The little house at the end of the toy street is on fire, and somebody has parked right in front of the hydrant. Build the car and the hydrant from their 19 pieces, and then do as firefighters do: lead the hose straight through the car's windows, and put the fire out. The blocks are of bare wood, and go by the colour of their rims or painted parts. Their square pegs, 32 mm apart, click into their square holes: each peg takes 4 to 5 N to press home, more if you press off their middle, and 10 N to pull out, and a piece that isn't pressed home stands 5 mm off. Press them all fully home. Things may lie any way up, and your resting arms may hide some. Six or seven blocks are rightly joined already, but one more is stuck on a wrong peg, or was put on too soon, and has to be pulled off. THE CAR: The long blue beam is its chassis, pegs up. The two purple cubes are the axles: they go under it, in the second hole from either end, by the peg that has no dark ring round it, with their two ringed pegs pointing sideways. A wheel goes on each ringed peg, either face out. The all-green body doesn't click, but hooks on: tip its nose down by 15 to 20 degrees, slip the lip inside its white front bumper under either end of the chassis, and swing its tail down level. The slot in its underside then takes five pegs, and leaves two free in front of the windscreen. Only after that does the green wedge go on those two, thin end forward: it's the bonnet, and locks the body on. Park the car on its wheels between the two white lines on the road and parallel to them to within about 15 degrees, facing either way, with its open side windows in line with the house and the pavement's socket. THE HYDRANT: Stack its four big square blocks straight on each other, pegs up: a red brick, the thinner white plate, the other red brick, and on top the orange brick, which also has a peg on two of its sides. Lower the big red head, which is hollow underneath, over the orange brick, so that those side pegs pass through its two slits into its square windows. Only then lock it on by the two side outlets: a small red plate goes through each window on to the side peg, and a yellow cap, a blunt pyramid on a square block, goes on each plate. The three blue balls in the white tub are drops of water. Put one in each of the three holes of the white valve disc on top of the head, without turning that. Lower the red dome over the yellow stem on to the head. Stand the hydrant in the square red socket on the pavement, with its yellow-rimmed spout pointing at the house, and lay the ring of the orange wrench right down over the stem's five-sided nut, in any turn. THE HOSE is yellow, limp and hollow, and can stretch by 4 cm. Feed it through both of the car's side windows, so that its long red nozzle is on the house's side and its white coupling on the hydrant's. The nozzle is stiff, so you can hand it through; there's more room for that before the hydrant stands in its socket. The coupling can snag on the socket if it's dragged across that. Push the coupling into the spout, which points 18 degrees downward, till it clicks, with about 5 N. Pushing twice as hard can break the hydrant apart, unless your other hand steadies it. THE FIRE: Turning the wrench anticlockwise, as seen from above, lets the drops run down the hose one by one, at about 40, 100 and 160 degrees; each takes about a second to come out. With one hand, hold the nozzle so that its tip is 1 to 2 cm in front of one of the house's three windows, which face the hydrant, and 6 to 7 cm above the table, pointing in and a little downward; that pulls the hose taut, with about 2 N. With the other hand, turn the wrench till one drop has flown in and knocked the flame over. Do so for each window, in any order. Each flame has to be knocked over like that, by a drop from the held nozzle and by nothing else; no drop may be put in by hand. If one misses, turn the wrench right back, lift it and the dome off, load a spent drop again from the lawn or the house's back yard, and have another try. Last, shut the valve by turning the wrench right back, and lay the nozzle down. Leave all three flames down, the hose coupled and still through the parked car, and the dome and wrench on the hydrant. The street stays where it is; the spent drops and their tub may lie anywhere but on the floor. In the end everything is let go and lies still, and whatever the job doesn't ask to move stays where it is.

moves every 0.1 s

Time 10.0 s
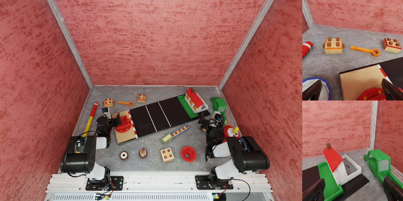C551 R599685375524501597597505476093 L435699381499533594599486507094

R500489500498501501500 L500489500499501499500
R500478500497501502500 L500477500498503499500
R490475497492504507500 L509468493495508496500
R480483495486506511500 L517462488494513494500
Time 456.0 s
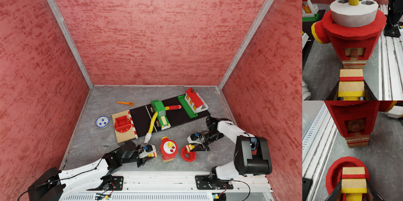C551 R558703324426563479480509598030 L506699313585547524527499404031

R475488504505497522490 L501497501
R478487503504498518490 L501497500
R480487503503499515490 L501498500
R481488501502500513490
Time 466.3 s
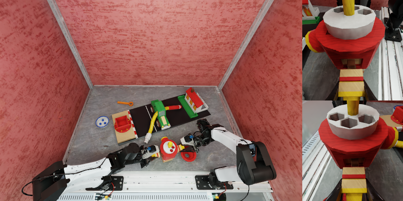C551 R542699322414548483480499598031 L510698313585545526529500404031

R505500503 L492503497500499500490
R504501501 L494503498500499501490
R503501501 L494506498
R503501501 L495507498
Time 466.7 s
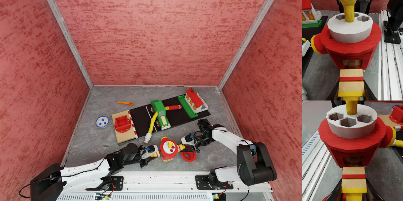C551 R543699322414548484481499598031 L510696313586542527530501405031

R503501502 L495509499
R503501501 L495509499498500503490
R503501502 L495509498498500503490
R503501502 L495509497498500503490
R503501502 L495509497
R503501502 L495509498
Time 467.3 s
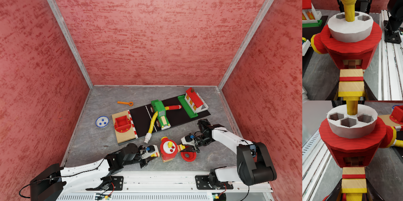C551 R543699322414548484481499598031 L510697313586543527530501405031

R502501502 L496508498
R502501502 L496508498
R502501502 L496508498
R502501502 L496508498
R502501502 L496508498
R502501502 L496508498
R502501502 L496508498
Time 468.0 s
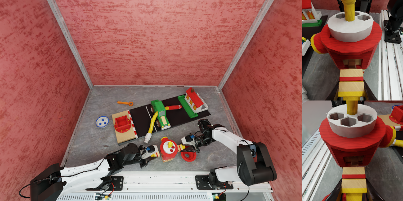C551 R543699322414548484481499598031 L510697313586543527530501405031

R501501502 L496508498
R501501502 L496507498
R501501502 L497504499
L498502499
